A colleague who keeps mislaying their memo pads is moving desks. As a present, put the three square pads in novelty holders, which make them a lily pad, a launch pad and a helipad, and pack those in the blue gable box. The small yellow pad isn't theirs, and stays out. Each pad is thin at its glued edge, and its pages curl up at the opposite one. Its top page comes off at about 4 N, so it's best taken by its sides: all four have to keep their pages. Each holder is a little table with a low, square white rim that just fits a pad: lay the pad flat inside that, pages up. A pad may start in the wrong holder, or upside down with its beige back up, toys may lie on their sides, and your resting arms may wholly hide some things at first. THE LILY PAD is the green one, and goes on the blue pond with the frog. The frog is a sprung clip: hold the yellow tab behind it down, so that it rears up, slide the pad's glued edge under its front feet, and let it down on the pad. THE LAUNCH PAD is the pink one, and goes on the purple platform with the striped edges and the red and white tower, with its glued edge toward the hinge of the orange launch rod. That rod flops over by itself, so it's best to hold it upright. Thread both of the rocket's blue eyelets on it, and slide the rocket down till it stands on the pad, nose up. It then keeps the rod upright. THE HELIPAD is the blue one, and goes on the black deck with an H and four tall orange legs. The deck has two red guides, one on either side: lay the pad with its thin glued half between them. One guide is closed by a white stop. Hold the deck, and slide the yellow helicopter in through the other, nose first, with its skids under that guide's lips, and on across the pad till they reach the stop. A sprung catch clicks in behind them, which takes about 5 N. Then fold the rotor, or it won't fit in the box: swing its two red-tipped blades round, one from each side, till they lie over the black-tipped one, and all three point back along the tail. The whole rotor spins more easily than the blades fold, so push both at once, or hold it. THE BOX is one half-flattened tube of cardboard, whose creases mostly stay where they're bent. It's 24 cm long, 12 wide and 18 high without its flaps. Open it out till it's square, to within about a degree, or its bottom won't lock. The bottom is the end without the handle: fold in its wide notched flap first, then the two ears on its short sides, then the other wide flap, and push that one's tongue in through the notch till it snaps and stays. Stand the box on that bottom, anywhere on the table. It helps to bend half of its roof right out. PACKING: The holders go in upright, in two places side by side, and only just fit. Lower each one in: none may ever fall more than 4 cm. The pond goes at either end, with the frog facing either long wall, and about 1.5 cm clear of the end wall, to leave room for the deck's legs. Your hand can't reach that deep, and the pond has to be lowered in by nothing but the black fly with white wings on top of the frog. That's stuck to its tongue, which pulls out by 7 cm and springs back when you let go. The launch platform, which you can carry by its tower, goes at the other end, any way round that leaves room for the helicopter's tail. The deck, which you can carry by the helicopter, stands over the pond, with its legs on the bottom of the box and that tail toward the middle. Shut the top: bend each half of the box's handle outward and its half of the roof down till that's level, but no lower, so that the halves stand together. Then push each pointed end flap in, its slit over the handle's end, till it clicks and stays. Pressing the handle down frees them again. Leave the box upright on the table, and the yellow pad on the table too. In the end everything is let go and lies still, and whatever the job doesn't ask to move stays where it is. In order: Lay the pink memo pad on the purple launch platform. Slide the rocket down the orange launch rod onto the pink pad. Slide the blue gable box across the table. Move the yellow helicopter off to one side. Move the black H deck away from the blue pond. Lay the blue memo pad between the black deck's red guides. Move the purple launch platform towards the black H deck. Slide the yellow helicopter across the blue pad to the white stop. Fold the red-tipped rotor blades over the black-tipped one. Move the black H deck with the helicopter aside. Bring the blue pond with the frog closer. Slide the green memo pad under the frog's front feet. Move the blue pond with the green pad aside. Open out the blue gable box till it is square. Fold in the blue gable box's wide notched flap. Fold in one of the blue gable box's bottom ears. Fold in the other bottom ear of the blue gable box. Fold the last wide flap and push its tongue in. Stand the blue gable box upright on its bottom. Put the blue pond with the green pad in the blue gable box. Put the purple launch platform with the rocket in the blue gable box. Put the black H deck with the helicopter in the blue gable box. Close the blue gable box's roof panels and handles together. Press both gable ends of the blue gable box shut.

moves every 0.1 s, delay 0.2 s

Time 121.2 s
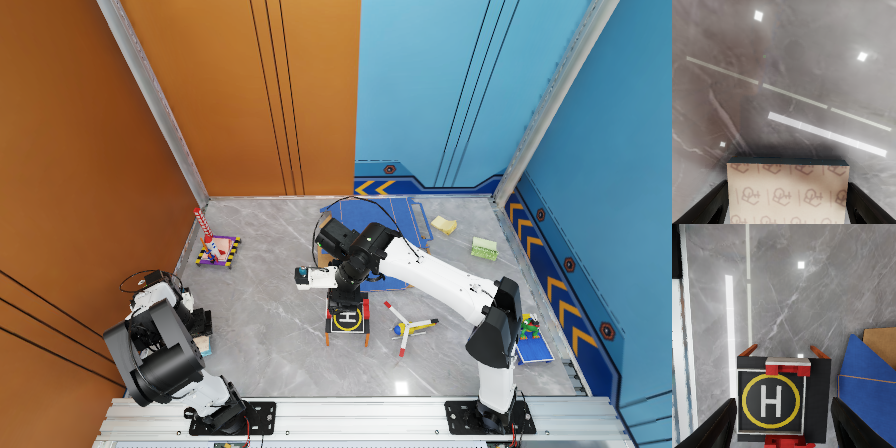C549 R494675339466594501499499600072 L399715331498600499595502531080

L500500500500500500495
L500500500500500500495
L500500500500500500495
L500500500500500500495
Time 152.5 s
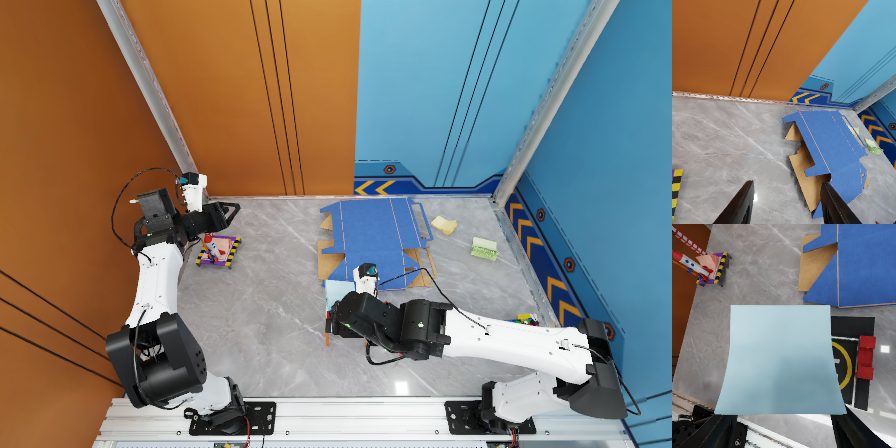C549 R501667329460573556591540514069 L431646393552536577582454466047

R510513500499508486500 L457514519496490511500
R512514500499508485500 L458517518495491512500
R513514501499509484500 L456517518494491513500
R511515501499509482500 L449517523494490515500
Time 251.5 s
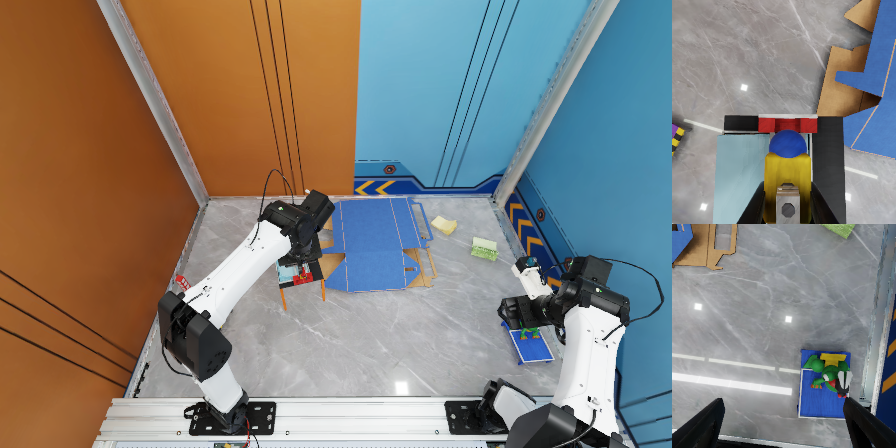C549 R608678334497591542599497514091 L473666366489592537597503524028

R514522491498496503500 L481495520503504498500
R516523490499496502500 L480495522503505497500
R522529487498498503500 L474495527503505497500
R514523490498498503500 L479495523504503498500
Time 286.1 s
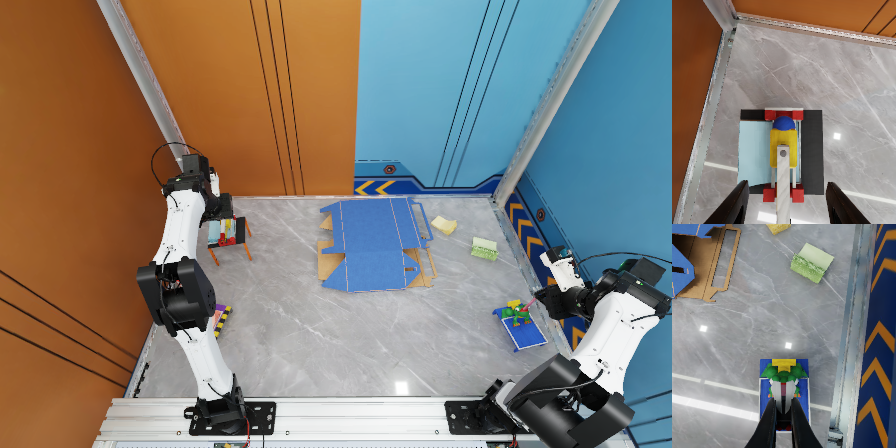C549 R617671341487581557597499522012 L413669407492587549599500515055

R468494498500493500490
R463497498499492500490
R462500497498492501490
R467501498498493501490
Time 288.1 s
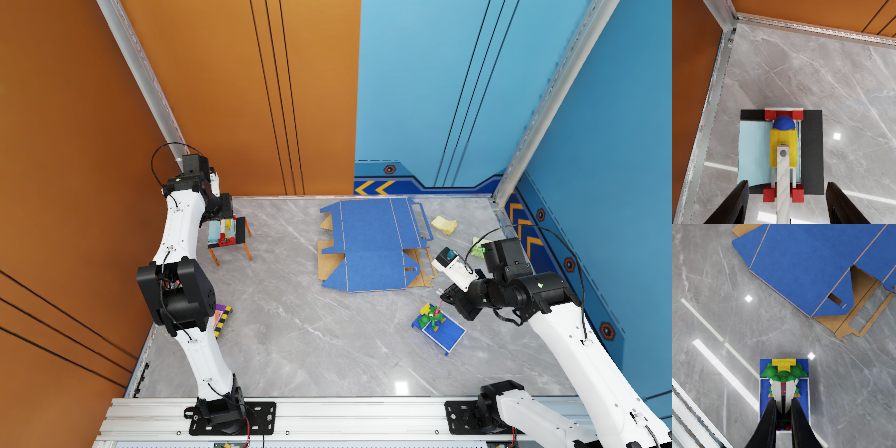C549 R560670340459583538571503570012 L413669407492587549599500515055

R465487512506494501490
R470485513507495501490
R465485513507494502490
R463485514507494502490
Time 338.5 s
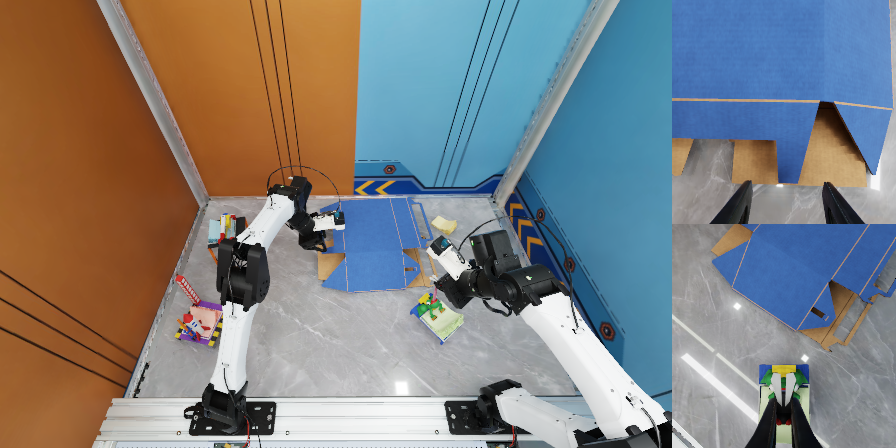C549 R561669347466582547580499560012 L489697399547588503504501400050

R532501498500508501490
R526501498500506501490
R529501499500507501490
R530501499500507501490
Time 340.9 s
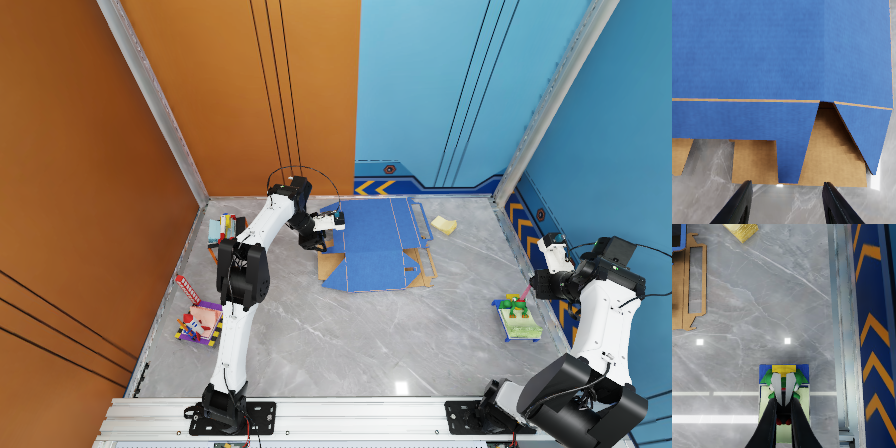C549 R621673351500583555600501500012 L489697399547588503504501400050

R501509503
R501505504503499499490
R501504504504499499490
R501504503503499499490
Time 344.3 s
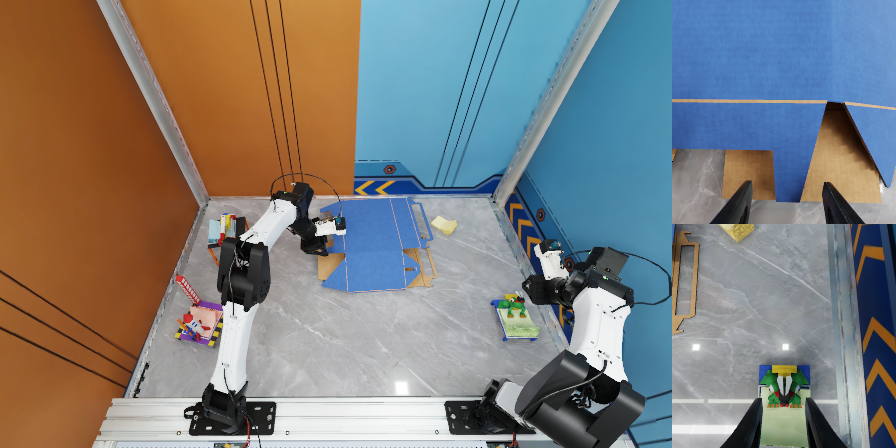C549 R622679352500581558600500501033 L490703399547588503504501400050

L504512498
L503509499
L502507498
L502506498
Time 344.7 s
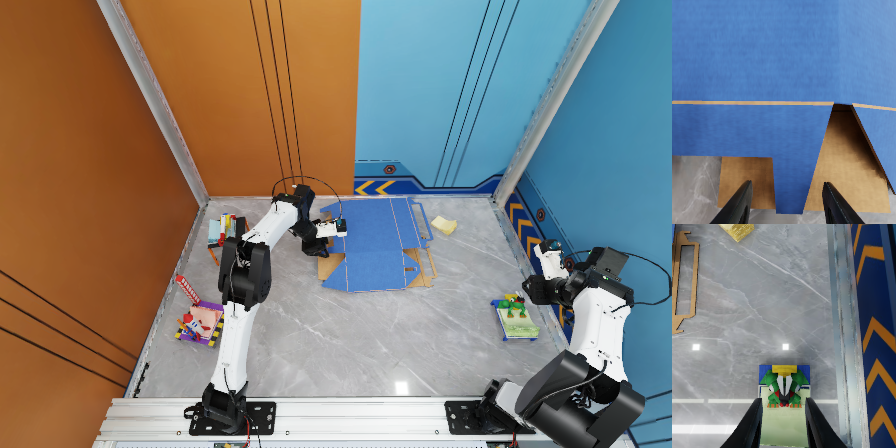C549 R622679352500581558600500501033 L490705399547588503504501400050

L502506498499499501491
L502507498499499501491
L502507498499499501482
L501507498499499501482
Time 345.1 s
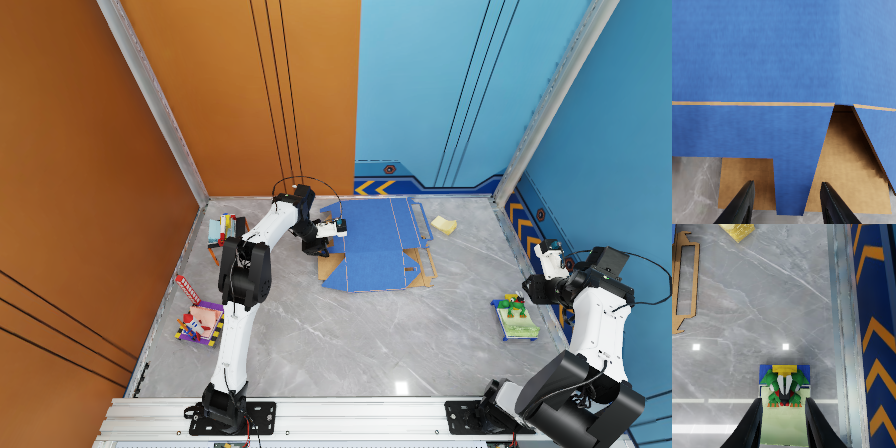C549 R622679352500581558600500501033 L491705399547588503504502400045

L501507497499499501482
L501507498499499501482
L501506497499499501483
L501506497499500501491
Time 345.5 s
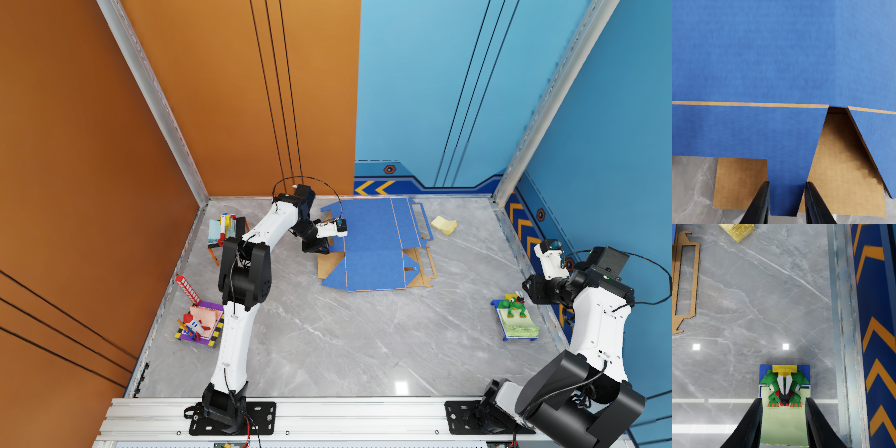C549 R622679352500581558600500501033 L491705399547588503504502400026

L501506497499499501491
L501506497499499501491
L501506497
L501506497
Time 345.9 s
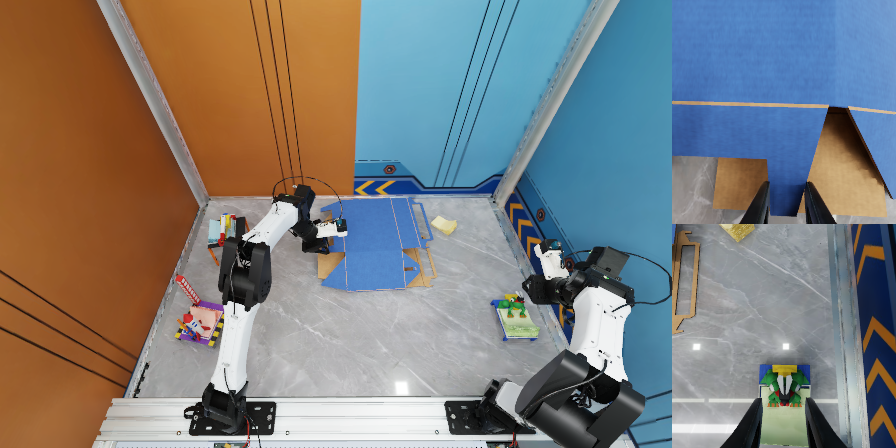C549 R622679352500581558600500501033 L491705399547588503504502400026

L501506497
L501504497
L501503497
L501503497
L501503497
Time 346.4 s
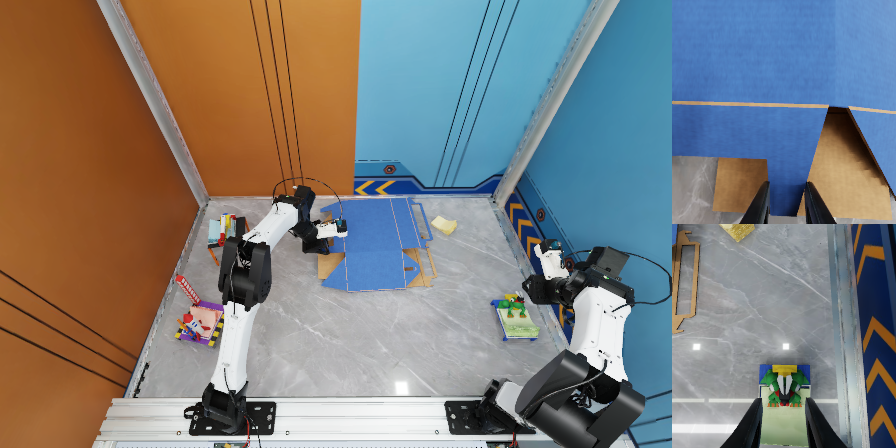C549 R622679352500581558600500501033 L491706400547588504505502400026

L501503497
L500503497
L500503497
L500502497
L500502497
L499502497
L499501497
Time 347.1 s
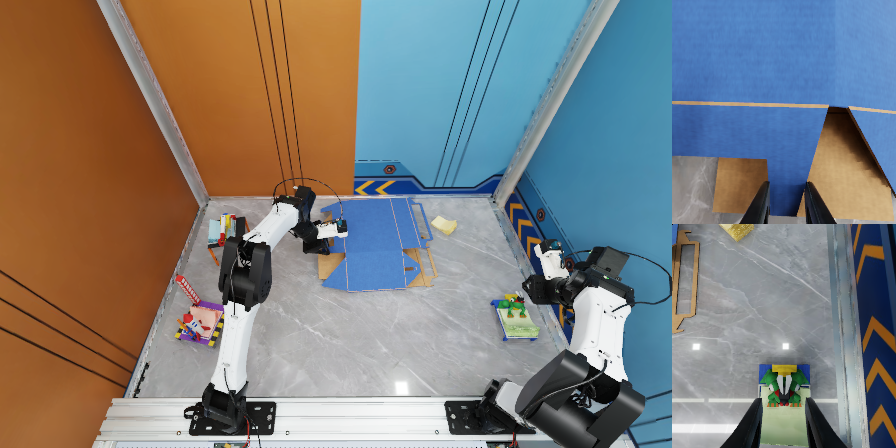C549 R622679352500581558600500500033 L491706400547588504505502400026

R497501503503493502496 L497495489
R495502506505486504500 L495490480
R489503513508480506492 L492488468
R481503519510475507494 L490483459500501501490
R473502526512473507491 L490481458
R470502531513472507494 L491481462505501499490
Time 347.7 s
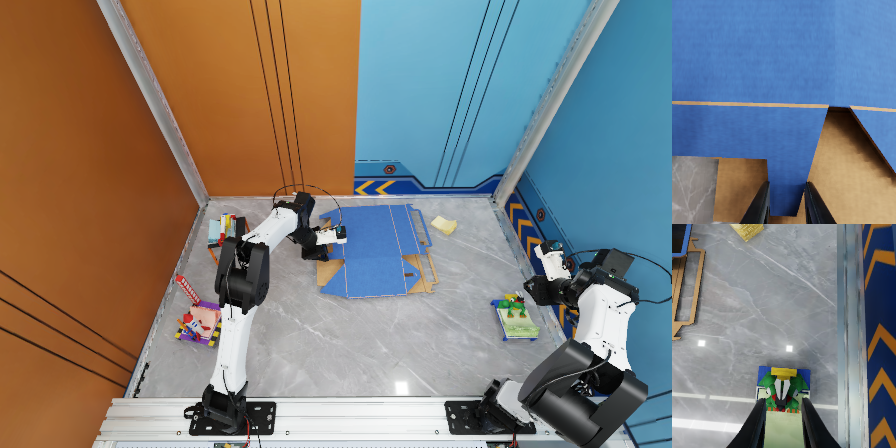C549 R623681354491580559599503510026 L490709393546589501505498400026

R467502536514473507492 L491483465506501498490
R464502540515472507494 L492483467507501498490
R472499530512480506500 L496482482507501498490
R474498530512481506495 L497483485507501498490
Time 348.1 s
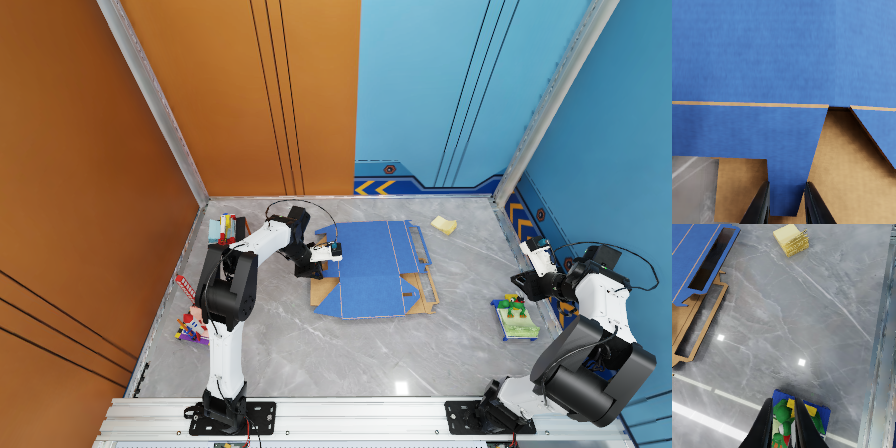C549 R616684362471574561594509534016 L486708376545589497504494400025

R472498531512481506495 L497485484508500498490
R473499529511482506500 L496487483507500498490
R470503529510481507500 L499489492507500498490
R469504530510481507500 L501493503507500498490
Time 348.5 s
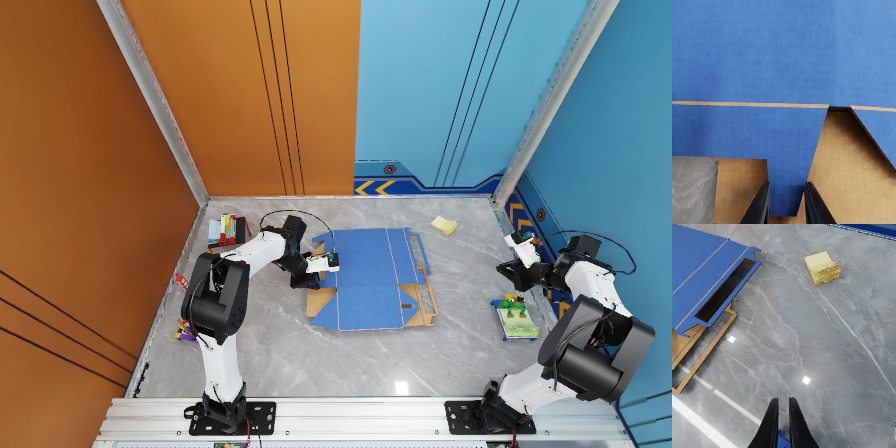C549 R609686371457567560585509551009 L484708368545589497504495400025

R472502527510483507500 L502495507506500498490
R469504527510482507495 L501493507506500498490
R468505527510480508495 L501491507505500499490
R472503523509483507500 L501491506505500499490
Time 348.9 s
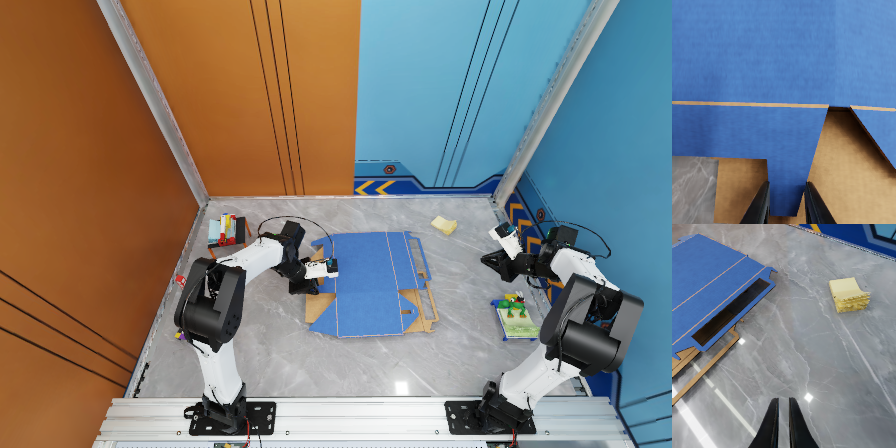C549 R602689380444562556575509565006 L483709365545589498504496400025

R468507522509481508500 L501491505504500499490
R467508519509480509500 L501491505504500499490
R472505515508483508500 L501491505504500499490
R471508510507483509500 L501491505504500499490
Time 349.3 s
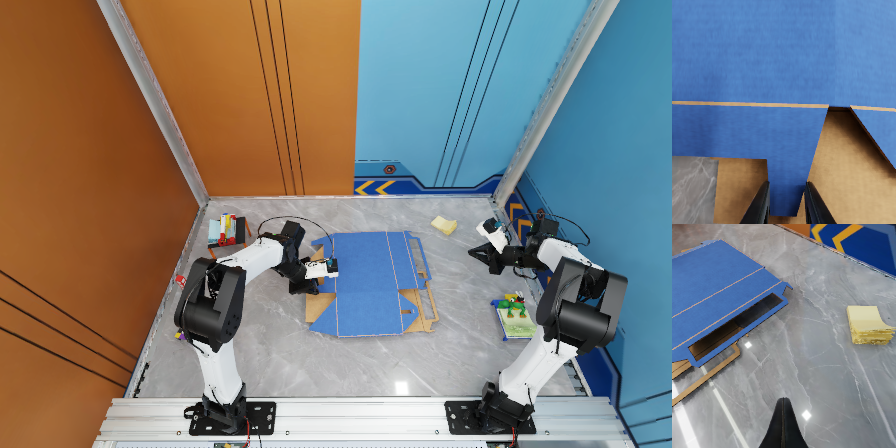C549 R596692388433555550563506577000 L483709365545589499504497400025

R473507505506484509500 L501491505504500499490
R474507506506484509500 L501491505504500499490
R477506501503487508500 L501491505504500499490
R479506496502488508500 L501492504504500499490
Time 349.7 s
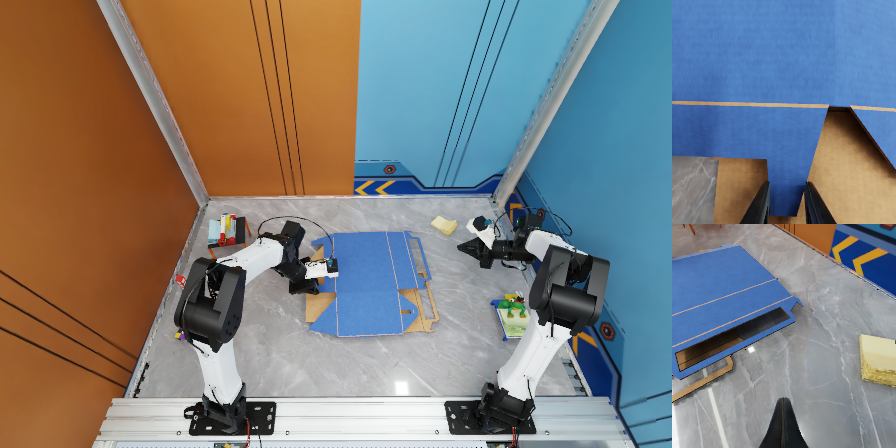C549 R590696395425549543550501586000 L483709366545589499504497400025

R481505494501489508500 L500493504503500499490
R482506494501490508500 L500496503
R481507493500491508500 L500497502
R482506492499491508500 L500497502
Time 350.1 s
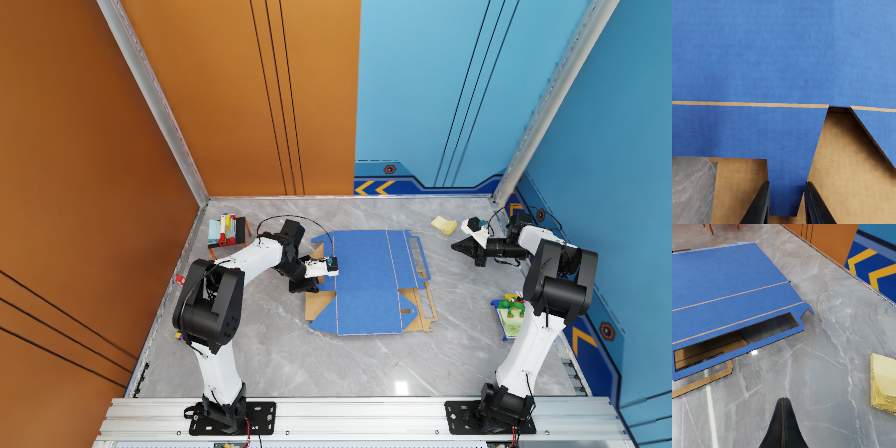C549 R587698397419546538541497591000 L483708366545589501504499400025

R483505493499492508500 L500497502
R483505494499492508500 L500497501
R484504492498493508500 L500497501
R486501492497495507500 L500497501
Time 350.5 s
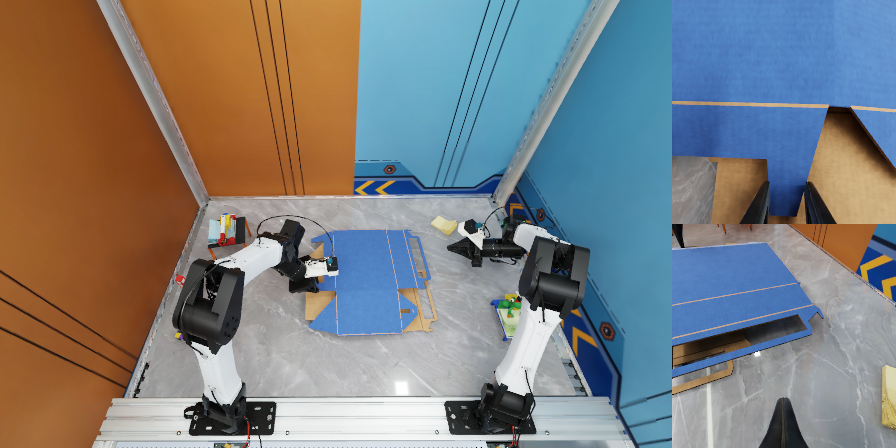C549 R585701397416544533534495594000 L483707366546589501504499400025

R488499491497497507500 L500498501
R489498491496498507500 L500498501
R490498492496499507500 L500498501
R490499492496499507500
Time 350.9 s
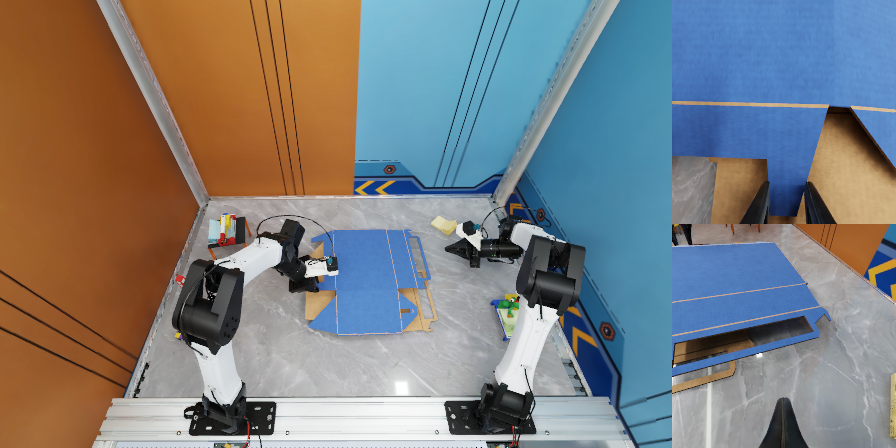C549 R583702397415542530531494595000 L484707367546589502504500400025

R490499492496499506500
R490499492496499506500
R490499492496499506500
R491499492496499506500
R490499492496499506500
R491500492496499506500
R492501492496499505500
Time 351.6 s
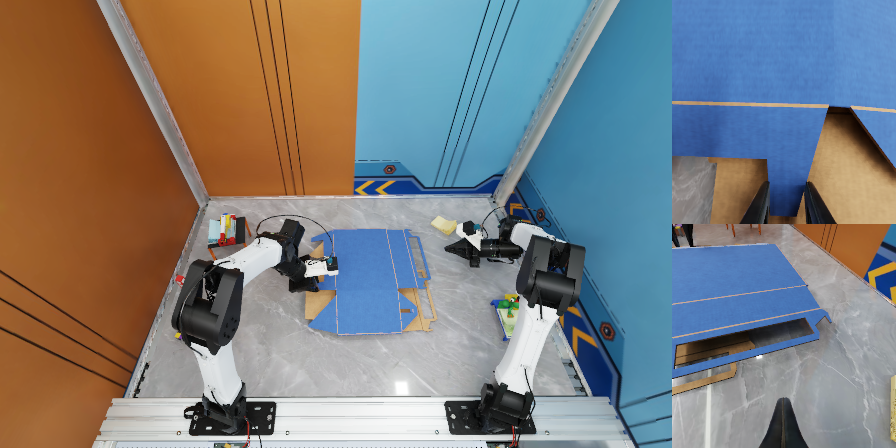C549 R583701397414541530530494595000 L484707367546589502504500400025

R492501492496499505500
R493501492496499505500
R492502492495499505500
R493502492495499505500
R493502493496499504500
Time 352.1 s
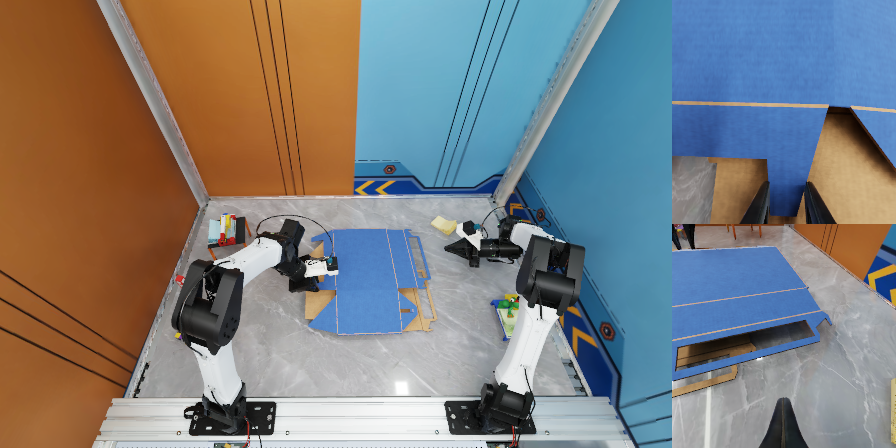C549 R583701397414541530530494595000 L484707367546589502504500400025

R493502493496499504500
R493502494496499504500
R493502494496499504500
R493502494496499504500
R493502494496499504500
R494502494496499504500
R494502495497500504500
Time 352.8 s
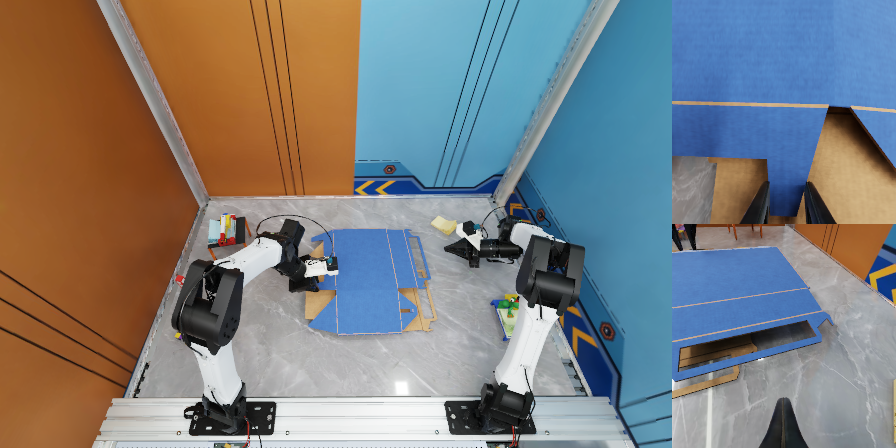C549 R582701396413541529530495595000 L484707367546589502504500400025

R496502496497500503500
R497502497498500502500
R498501497
R498501497
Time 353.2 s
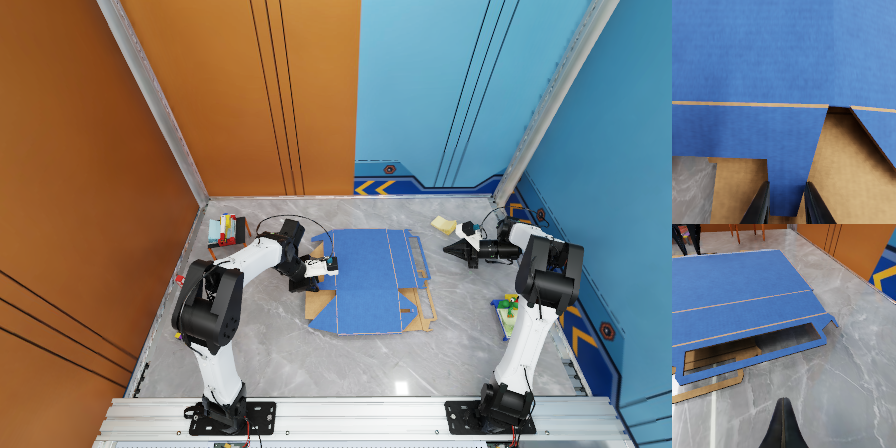C549 R581701396413539528529497596000 L484707367546589502504500400025

R498502497
R498502497
R498502497
R498501497
R498502497
R498502497
R498502497
R498502497
R495507497
R491512497
R488516498
R488516501
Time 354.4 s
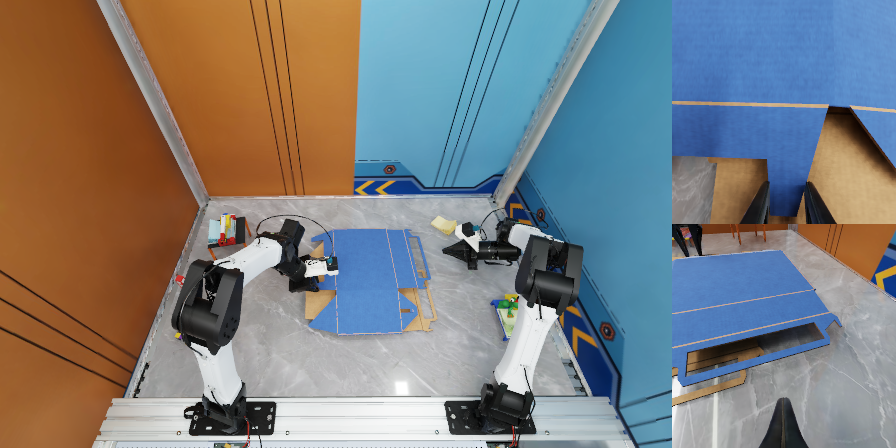C549 R580702395412539527529499596000 L484707367546589502504500400025

R490514504
R491513505503502500500
R491510506503502500500
R489508506503502500500
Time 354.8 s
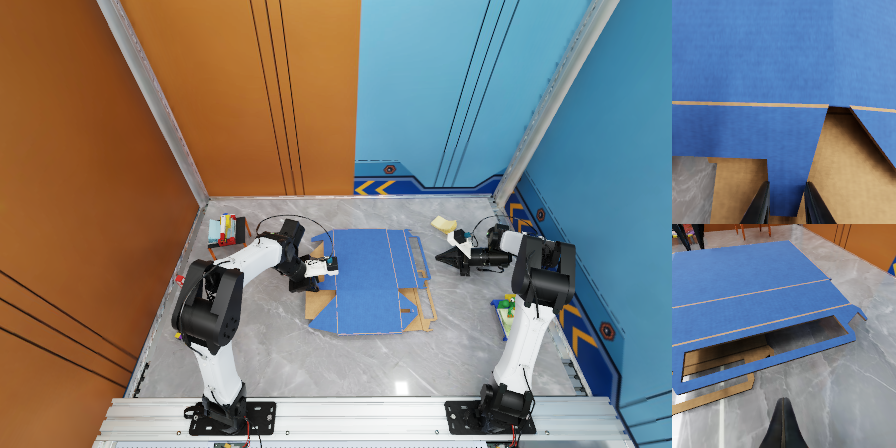C549 R576708392411539526528502596000 L484707367546589502504500400025

R489501508504502499500
R489497508504501499500
R490492508505501499500
R493489509506502499500
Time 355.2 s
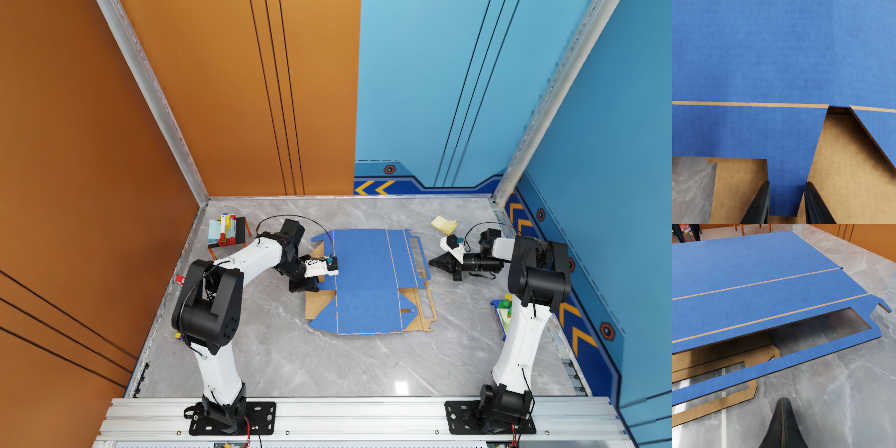C549 R571713391411538525529504596000 L484707367546589502504500400025

R494488508505502499500
R495485509506502498500
R495484510506501498500
R494485508506501498500
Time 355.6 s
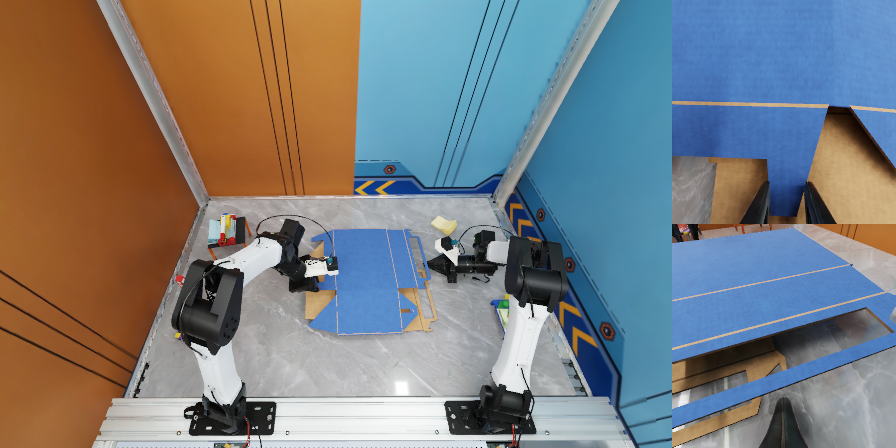C549 R568715391411538525529505595000 L484707367546589502504500400025

R497486508506501498500
R500486507506501498500
R502485509506501497500
R503485508506501497500
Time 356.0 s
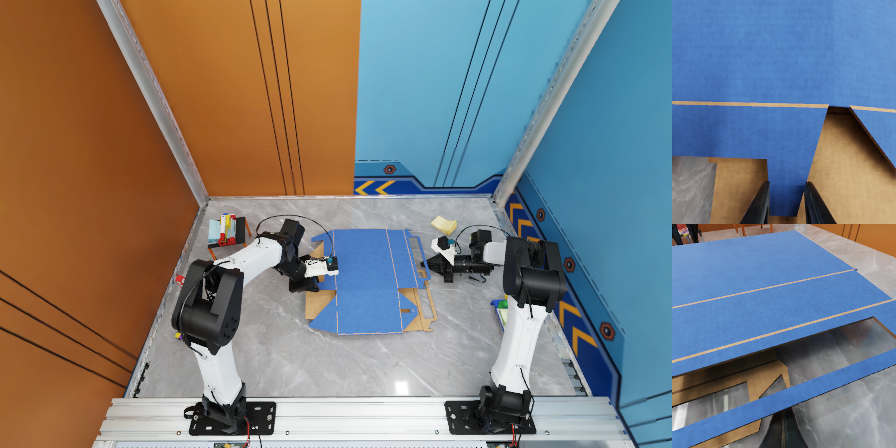C549 R565715391411537525529505596000 L484707367546589502504500400025

R503486508506501497500
R503485508506501497500
R503485508506501497500
R503485508506501497500
R503485508506501497500
R503486508506501497500
R503488507505501497500
R502494505503501498500
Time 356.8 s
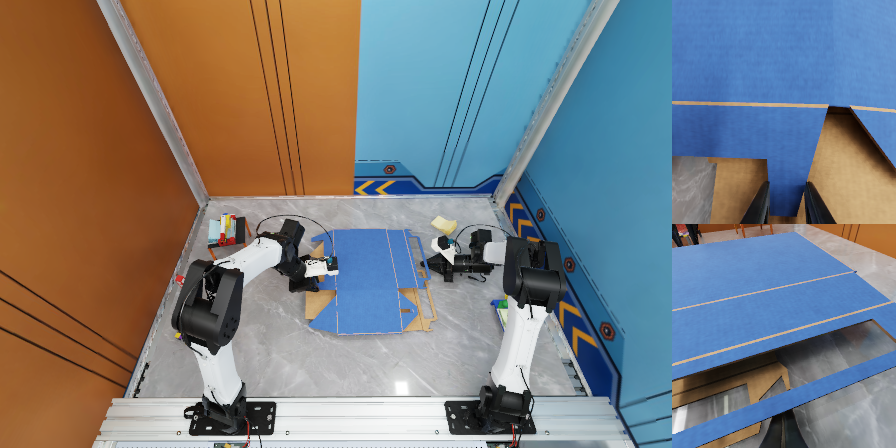C549 R565714392411537526529504596000 L484707367546589502504500400025

R502498504
R502499503
R502499503
R502499503
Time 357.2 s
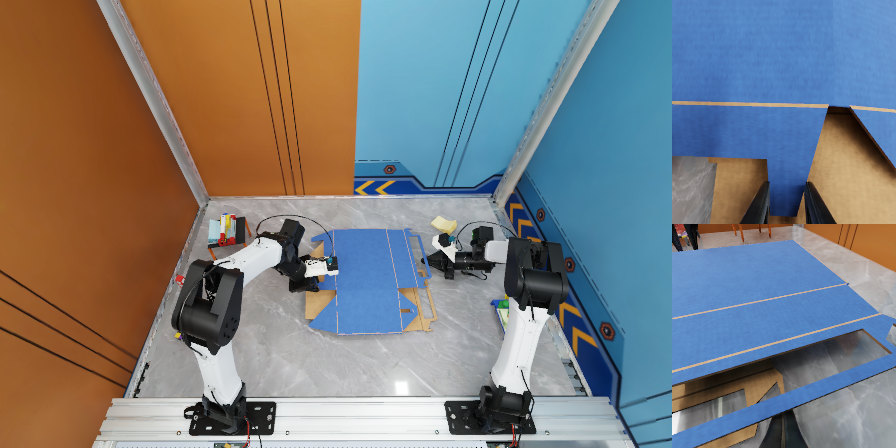C549 R565711392411537527530502596000 L484707367546589502504500400025

R502499503
R502499503
R502499503
R502499503
R502499503
R501499502
R501498502
R501498502
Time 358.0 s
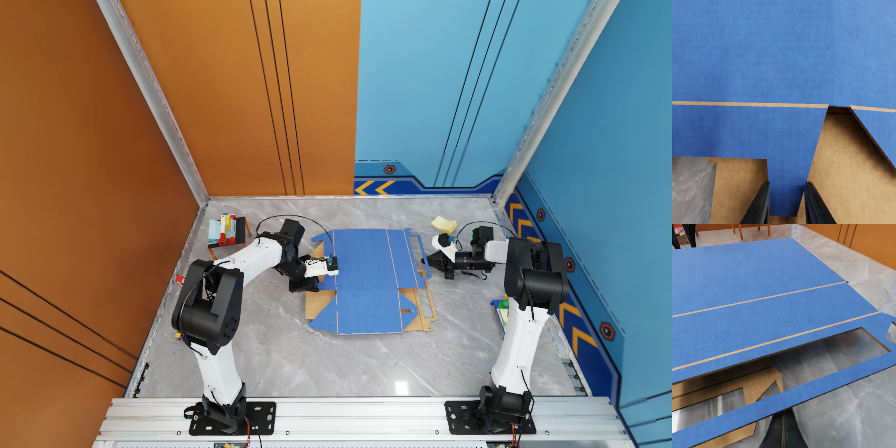C549 R566712393412538527530502595000 L484707367546589502504500400025

R501498501
R501498501
R494498501
R488498501
R482498500
R479499498
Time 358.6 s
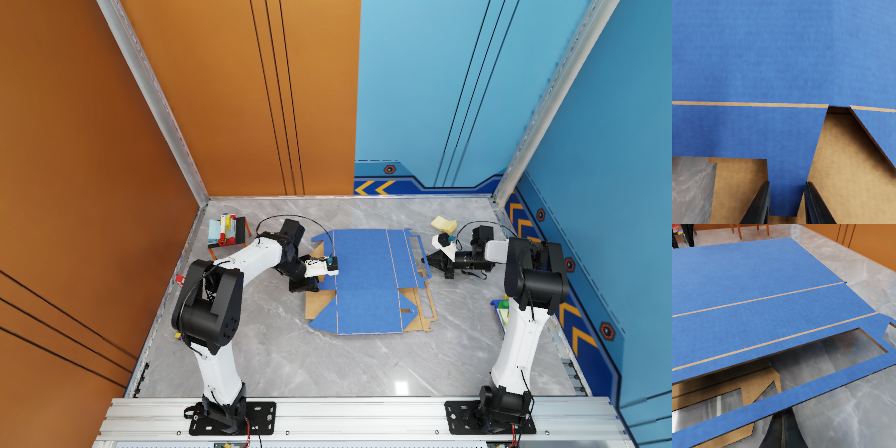C549 R565711393412538528530501595000 L484707367546589502504500400025

R479499499
R480499500
R482497501
R482496501
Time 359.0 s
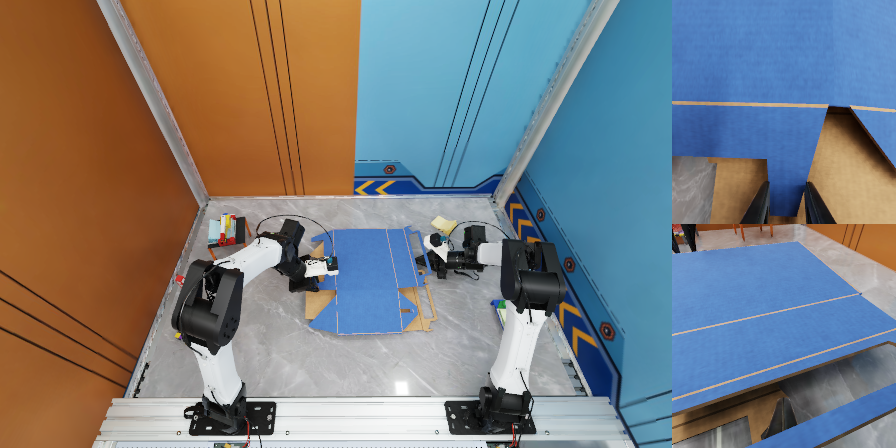C549 R559711392412539527529501596000 L484707367546589502504500400025

R488490502
R492485502
R495481502501501499500
R495480501500501497500
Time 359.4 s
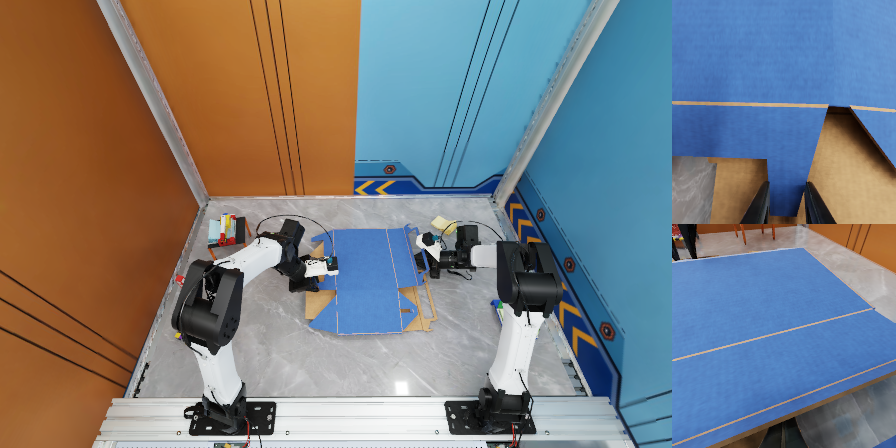C549 R553709392412539527529501596000 L484707367546589502504500400025

R492480500498501495500
R491481500497500493500
R488482501497500492500
R486484500496500490500
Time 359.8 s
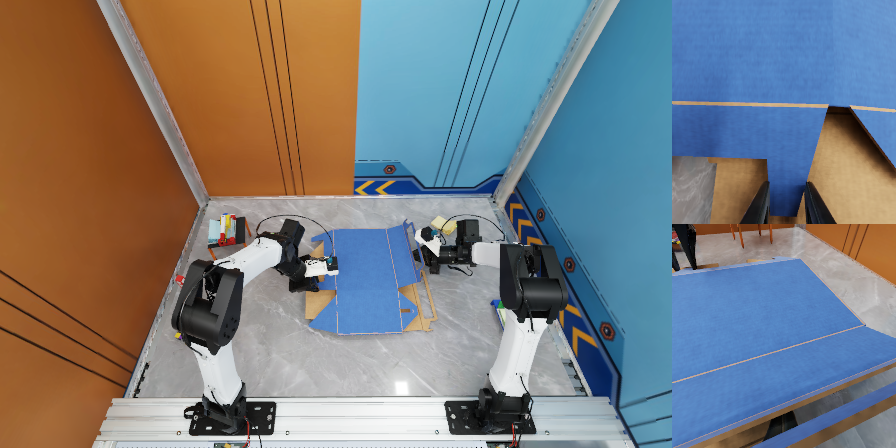C549 R552703393414542528531500595000 L484707367546589502504500400025

R485487499496500491500
R484489499496501491500
R487493499497501494500
R489495499498501497500
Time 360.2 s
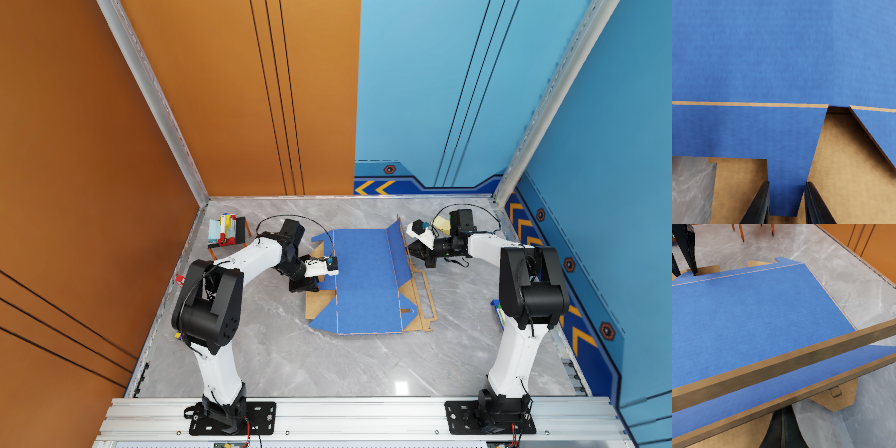C549 R547698393417550526530499595000 L484707367546589502504500400025

R490495500
R490495501
R490495501
R492495501
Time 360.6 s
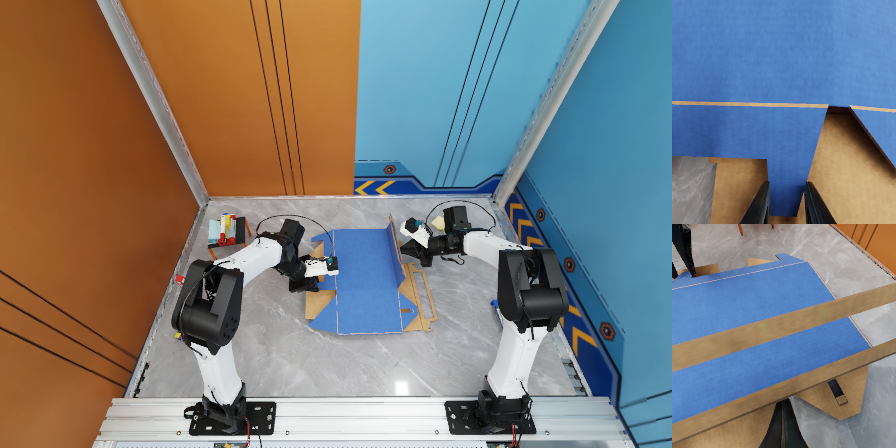C549 R545697392420554526531500595000 L484707367546589502504500400025

R494494502
R496494503
R496494503
R496494502
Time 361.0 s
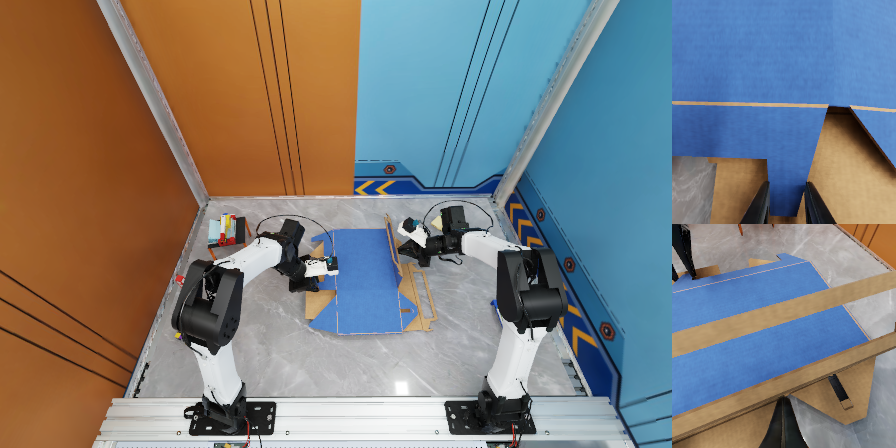C549 R543697392420555526532502595000 L484707367546589502504500400026

R496494502
R496494502
R496494502
R496494502
R496495502
R497495503
R498496503
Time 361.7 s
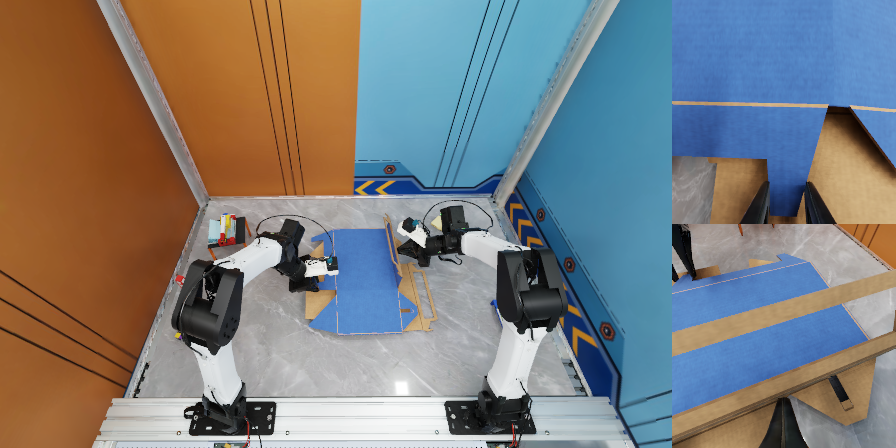C549 R543697392420555525531501595000 L484707367546589502504500400026

R499497503
R499496503
R499496503
R499496503
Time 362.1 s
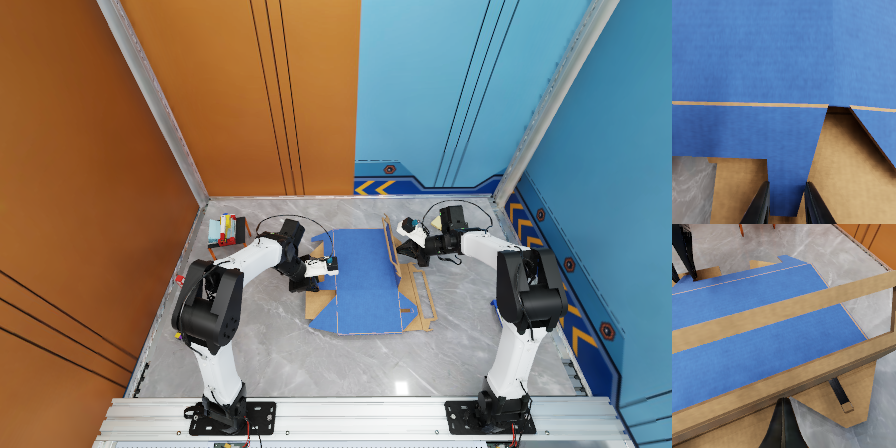C549 R543696392420555526531501595000 L484707367546589502504500400026

R499496503
R499497503
R499497502
R499498501
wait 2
R511500501
R524502502
R532505498496502501500
R537510493490505501500
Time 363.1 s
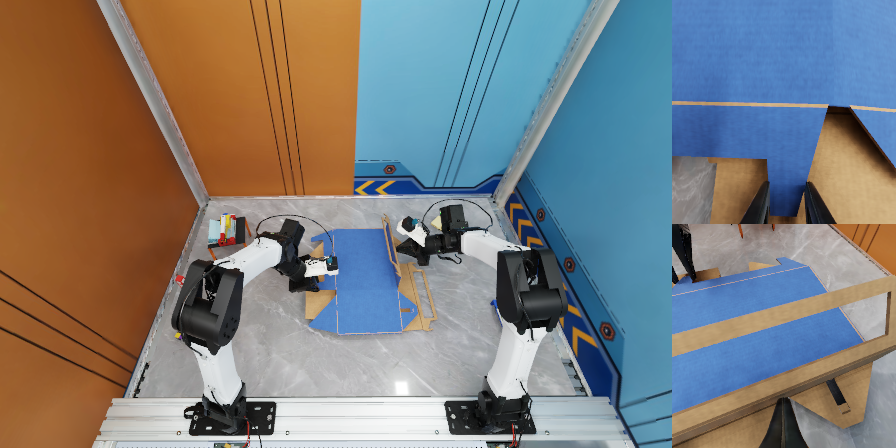C549 R543695393420554526531500595000 L484707367546589502504500400026

R527515485482509502500
R515516479478511503500
R507516476475513504500
R505517473473514503500
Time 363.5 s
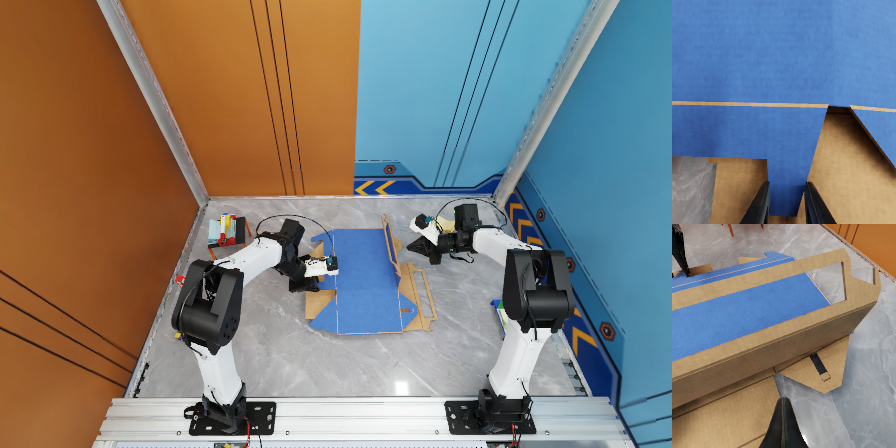C549 R552695393421554528537504593000 L484707367546589502504500400026

R506517475472516503500
R506518476472516502500
R506520475471517502500
R506520475471517501500
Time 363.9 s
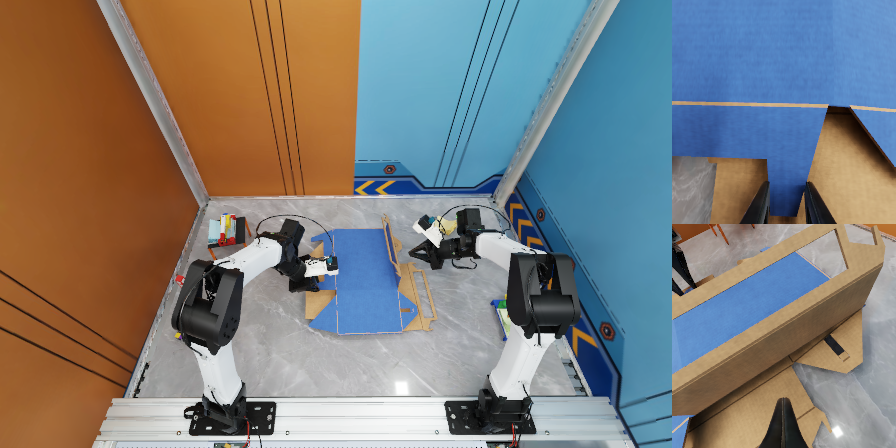C549 R553696388422556527547524585000 L484707367546589502504500400026

R505520475471517501500
R505520475471517501500
R506520475471517501500
R506521475471517501500
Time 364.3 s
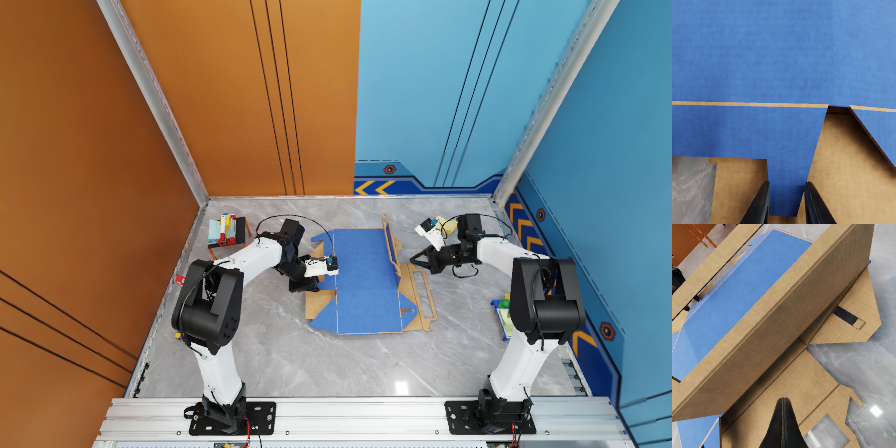C549 R553698383423559525557544570000 L484707367546589502504500400025

R506521474471517500500
R506520474471517500500
R506520473471517500500
R506519474471517501500
